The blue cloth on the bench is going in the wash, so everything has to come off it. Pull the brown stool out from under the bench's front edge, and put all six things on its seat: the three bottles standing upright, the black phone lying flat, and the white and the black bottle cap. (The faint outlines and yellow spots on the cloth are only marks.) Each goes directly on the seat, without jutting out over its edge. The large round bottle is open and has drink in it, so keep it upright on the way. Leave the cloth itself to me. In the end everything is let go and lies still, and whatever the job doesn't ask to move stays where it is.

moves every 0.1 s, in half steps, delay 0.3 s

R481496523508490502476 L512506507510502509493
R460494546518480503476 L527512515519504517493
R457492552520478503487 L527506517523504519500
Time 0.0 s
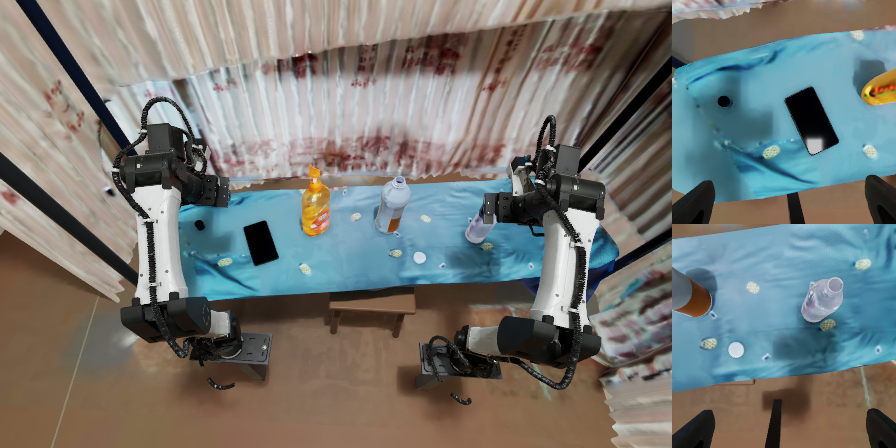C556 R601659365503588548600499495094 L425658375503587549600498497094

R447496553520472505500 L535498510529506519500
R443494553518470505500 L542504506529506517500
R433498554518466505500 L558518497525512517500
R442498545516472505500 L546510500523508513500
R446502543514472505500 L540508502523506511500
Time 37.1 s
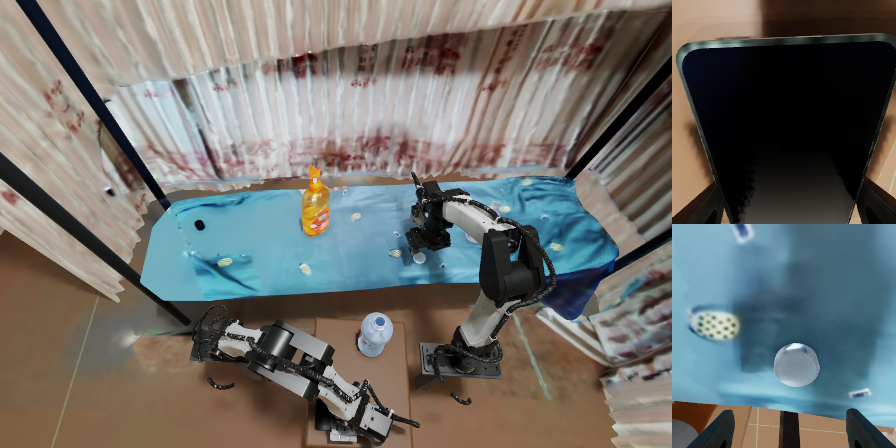C556 R569721373499600500597501523069 L508765266494600498496498400081

hold
R500500496
hold
hold
hold
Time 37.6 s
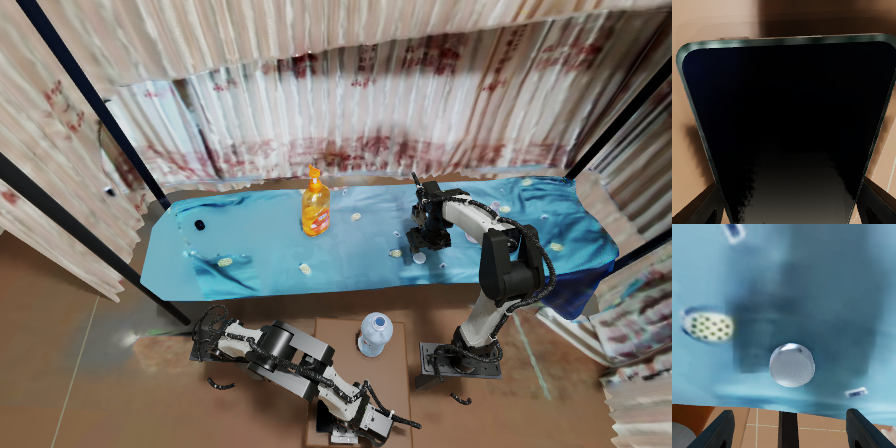C556 R570721373500600500598500522069 L509765265495600496496496400081

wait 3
R499512512504498502500
R499524522508498502500
R499536524508498502500 L502508500
R499542526508498502500 L506516500500500498490
R499546516506498502500 L504518500
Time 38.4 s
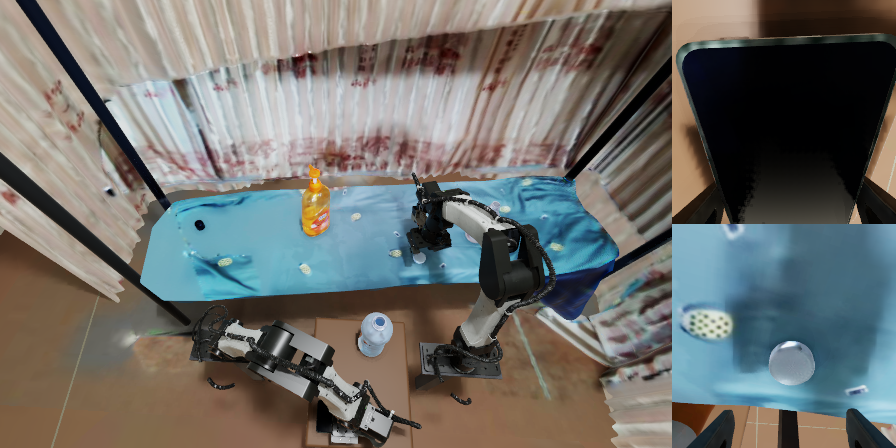C556 R570721373500600499598500521069 L509765265495600496496496400081

R500546508 L502516500
R498542504 L502512500
R498536502 L500508500
R500532498502498502500 L496506502
R502530492500498500500 L494506504
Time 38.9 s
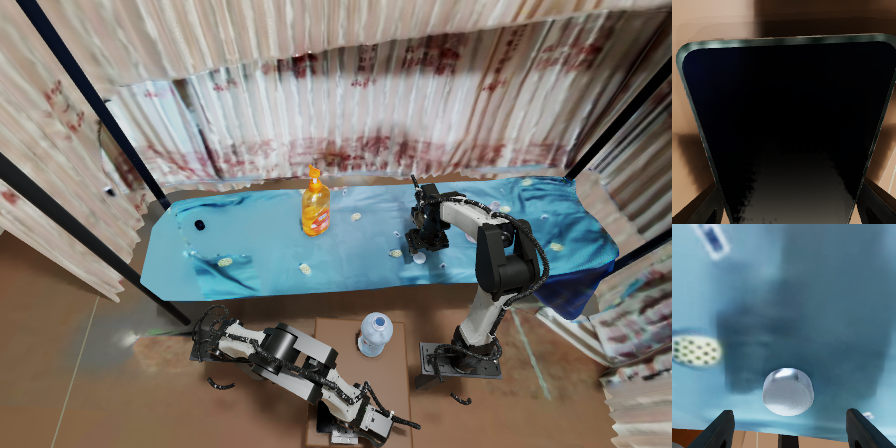C556 R571727375500600500598500521069 L509767265495600496496496400081

R501530490498496500500 L492506504502500502490
R501532488 L490506507
R499528490 L490506507
R500522492 L492504506
R498518496 L492504504
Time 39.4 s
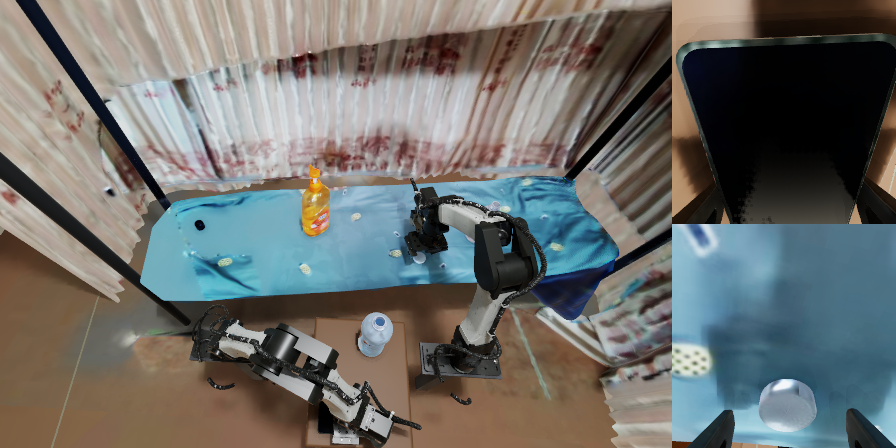C556 R571730375500600499598500520069 L510768265496600496496495400081

R498516496 L492504504
R500516496 L492504504
R500516496 L492504506
R498512496 L494502504
R498506500 L494502504
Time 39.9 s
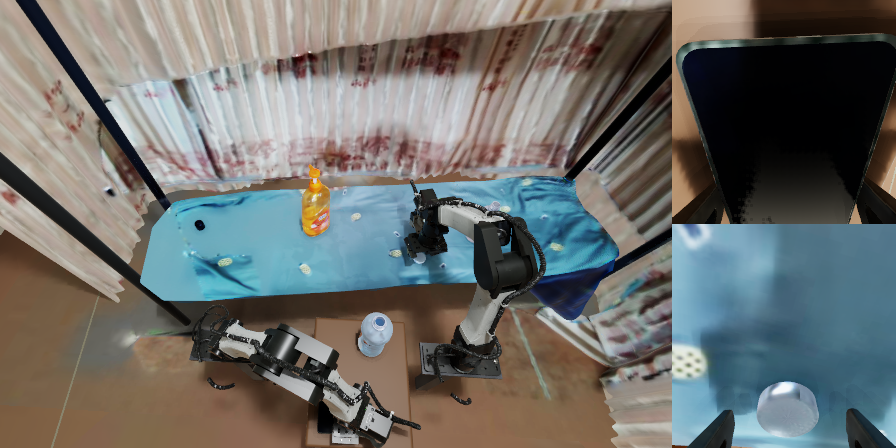C556 R571732374500600499598500520069 L510768265495600496496496400081

R498502502 L494502504
L494502504
L496502504
hold
hold
